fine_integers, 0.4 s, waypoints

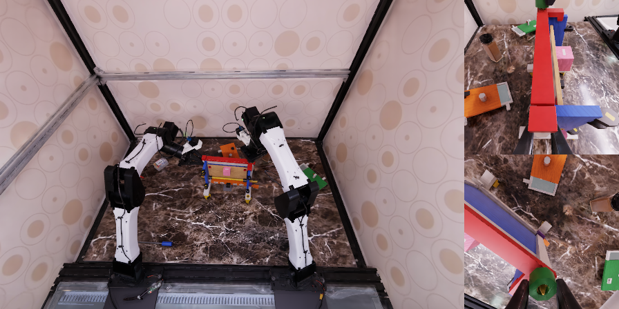R 395 -138 247, 22 8 -97, 56 -82 6, 27. L 419 82 197, -8 -86 -50, -100 10 0, 20. Camera -121 -72 885, 64 2 -77, 2 -100 -1
39549,-13798,24655,-29679,-9283,-3720,2674,41870,8225,19739,14920,-16399,8639,1986

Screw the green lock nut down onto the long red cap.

39548,-13532,24748,-30154,949,-3342,2260,41874,8244,19748,14896,-16528,8660,0
